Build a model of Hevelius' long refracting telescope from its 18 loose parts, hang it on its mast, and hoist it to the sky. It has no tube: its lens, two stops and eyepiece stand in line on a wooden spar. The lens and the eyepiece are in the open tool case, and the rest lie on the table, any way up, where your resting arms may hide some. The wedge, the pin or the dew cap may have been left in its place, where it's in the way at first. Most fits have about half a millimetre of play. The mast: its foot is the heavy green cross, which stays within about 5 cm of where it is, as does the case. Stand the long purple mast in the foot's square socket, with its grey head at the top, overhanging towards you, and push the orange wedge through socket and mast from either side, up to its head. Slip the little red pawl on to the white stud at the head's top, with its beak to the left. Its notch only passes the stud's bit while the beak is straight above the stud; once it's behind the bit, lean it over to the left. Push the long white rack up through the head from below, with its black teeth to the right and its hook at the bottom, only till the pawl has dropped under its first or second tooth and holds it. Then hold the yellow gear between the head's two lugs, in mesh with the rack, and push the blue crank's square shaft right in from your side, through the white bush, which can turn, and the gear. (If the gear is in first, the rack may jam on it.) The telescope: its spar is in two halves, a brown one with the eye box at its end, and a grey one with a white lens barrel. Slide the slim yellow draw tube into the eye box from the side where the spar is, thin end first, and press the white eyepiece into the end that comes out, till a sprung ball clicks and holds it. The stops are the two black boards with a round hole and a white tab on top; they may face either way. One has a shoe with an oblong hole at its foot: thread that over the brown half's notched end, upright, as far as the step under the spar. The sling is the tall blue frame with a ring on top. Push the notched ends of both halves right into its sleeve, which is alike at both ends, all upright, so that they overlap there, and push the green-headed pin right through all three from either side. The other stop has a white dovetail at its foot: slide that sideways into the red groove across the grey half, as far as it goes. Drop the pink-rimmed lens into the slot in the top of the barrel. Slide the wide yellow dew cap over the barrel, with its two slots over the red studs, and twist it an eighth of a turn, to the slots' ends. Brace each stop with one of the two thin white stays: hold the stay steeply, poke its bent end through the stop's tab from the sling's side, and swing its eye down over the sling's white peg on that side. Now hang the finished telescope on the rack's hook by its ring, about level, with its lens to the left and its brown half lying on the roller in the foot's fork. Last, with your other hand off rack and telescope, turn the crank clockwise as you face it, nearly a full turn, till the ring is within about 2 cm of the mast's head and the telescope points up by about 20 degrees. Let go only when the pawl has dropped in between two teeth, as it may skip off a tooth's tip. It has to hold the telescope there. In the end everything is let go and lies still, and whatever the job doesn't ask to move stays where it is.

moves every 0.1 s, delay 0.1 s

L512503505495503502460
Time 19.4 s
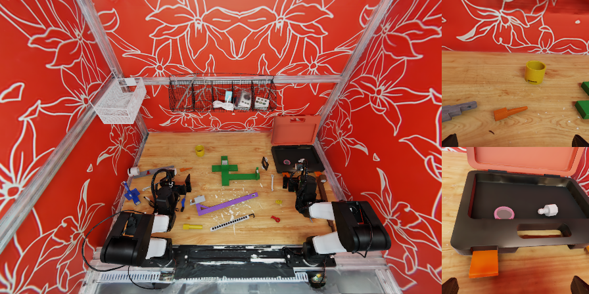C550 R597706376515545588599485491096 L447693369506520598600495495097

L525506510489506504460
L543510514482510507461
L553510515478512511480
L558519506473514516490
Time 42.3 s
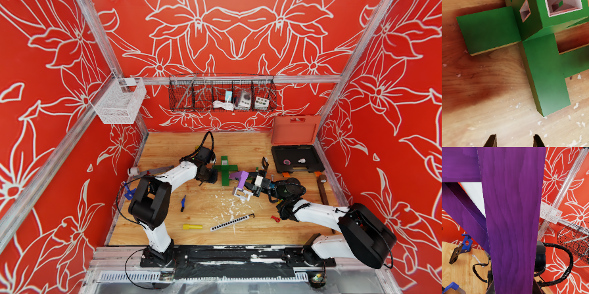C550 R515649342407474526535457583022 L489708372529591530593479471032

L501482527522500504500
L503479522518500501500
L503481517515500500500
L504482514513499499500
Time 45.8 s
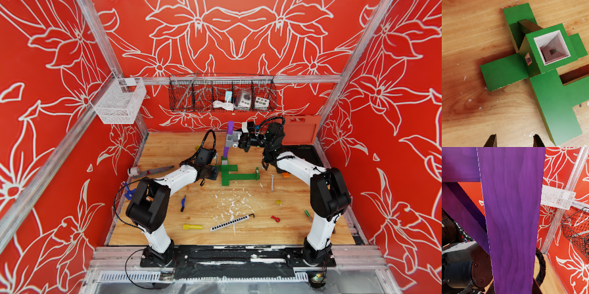C550 R505638384401492507509478597022 L489704379526585547594489467032

R495516521482491494490
R497516520483493494490
R498517514484494495490
R499519511486494495490
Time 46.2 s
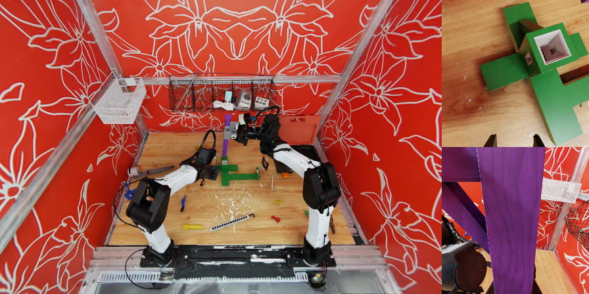C550 R503637391400495503503486599022 L489704379526585547594489467032

R499521509487495495490
R499521509488495496490
R500521509488496496490
R500521508489496496490
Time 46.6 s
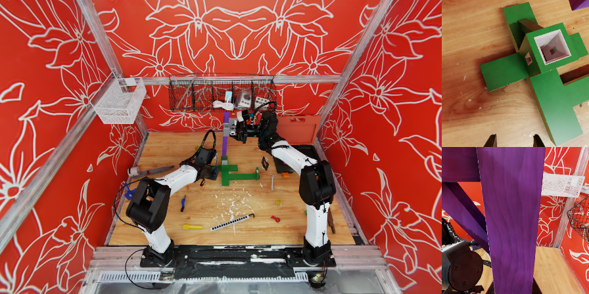C550 R502639394400497500500491600022 L489704379526585547594489467032

R501520509489496497490
R501518507490496497490
R502516504491497497490
R502515502492497497490
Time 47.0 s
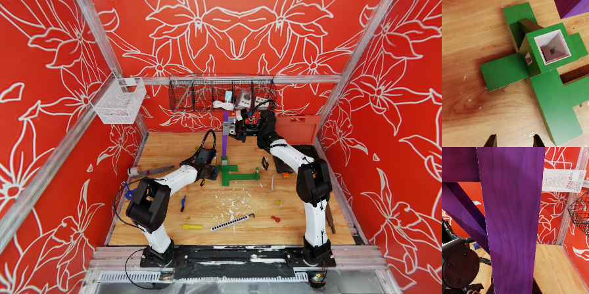C550 R501640396400498499499494600022 L489704379526585547594489467032

R502513501493497497490
R502513501494498498490
R502513501494498498490
R502514501494498498490
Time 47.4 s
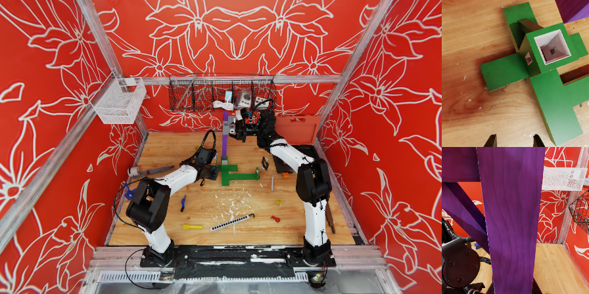C550 R501641396400498498498496600022 L489704379526585547594489467032

R501512501495499498490
R501509501496499499490
R500504499
hold
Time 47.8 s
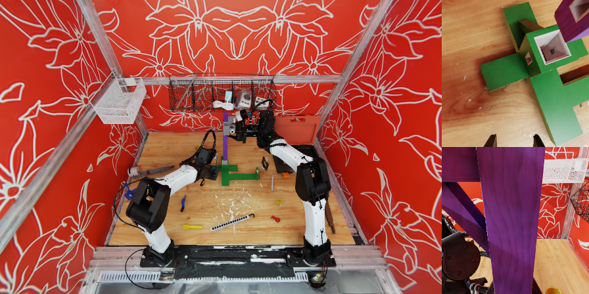C550 R502644396400500497497501600022 L489704379526585547594489467032

hold
hold
R498503498
R496506497501499500490
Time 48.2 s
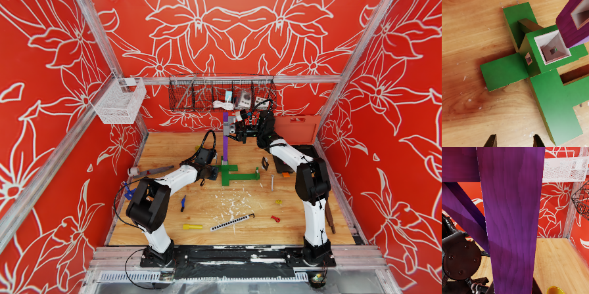C550 R502644396400500497497502600022 L489704379526585547594489467031

R496508497
R496508497
R496507498
R496508498
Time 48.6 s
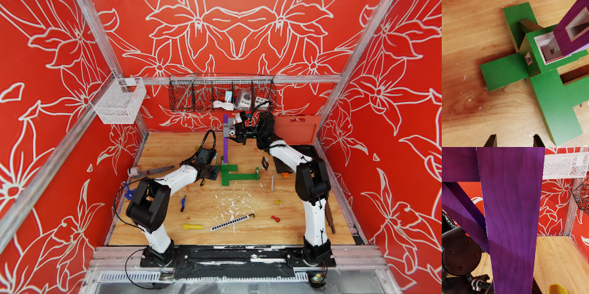C550 R502647396400501497497503600022 L489704379526585547594489467031

R496507498503499500490
R496507498
R496507499
R496508498
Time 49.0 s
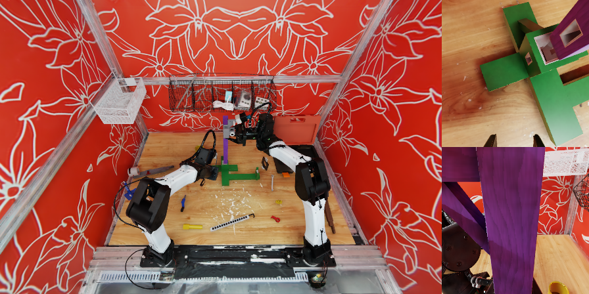C550 R502649396400501497497503600022 L489704379526585547594489467031

R496507498503499500490
R496505498503499500490
R497502499503499501490
R497501499503499501490
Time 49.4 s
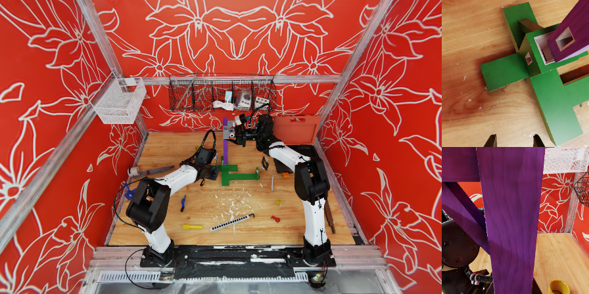C550 R502650396400501497497503600022 L489704379526585547594489467031

R497501498503499501490
R496501498
R497501498
R497500498
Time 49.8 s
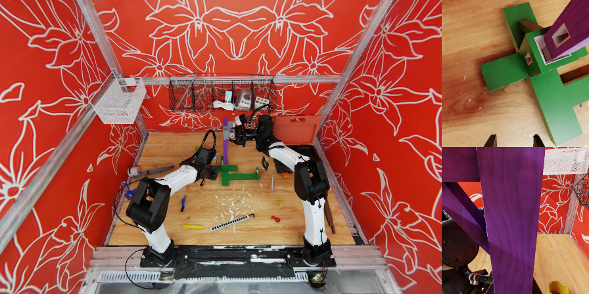C550 R502650396400500497497502600022 L489704379526585547594489467031

R498500498
R498500498
hold
hold
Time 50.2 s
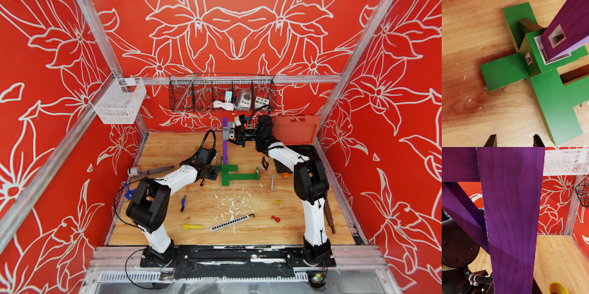C550 R501650396400500496496501600022 L489704379526585547594489467031

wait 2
R502501502
R503503503
R503505503
R503506503
R503506502
R503506502
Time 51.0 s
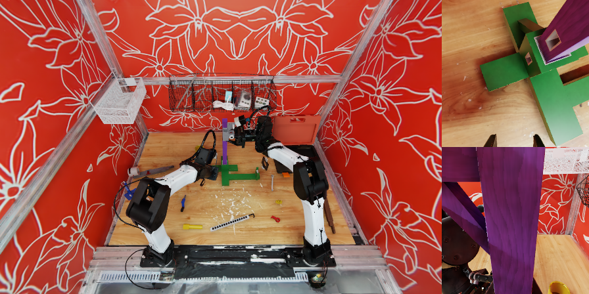C550 R501652396400500495495501600022 L489704379526585547594489467031

R503505502
R502506503
R502506503
R502505504
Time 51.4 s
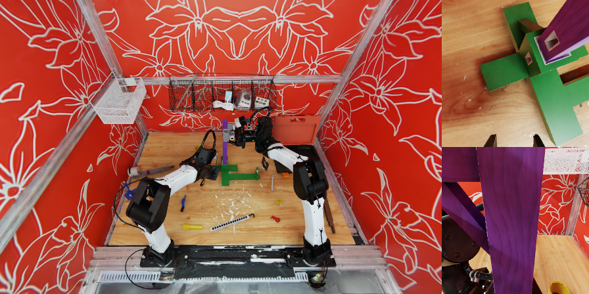C550 R501652395400500494494500600022 L489704379526585547594489467031

R502505504
R502505504
R502505504
R502505504
R501505503
R500505503
R500505502
R500505502
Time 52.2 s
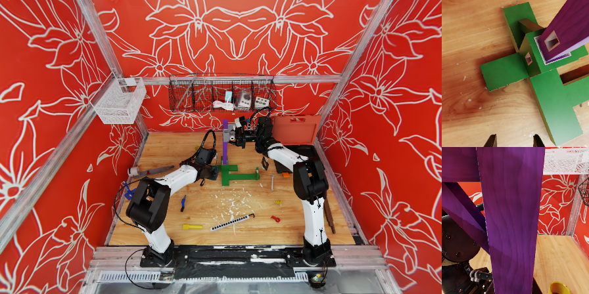C550 R501652395400500494494500600022 L489704379526585547594489467031

R500505502
R500505502
R500503501
R501497499
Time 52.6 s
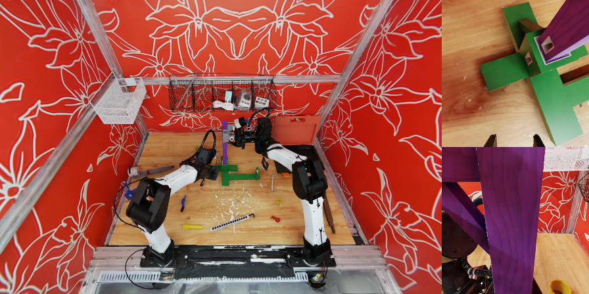C550 R501656396400501495495502600022 L489704379526585547594489467031

R501491498
R501490498
R501490498
R501494498501500500507
R501498498
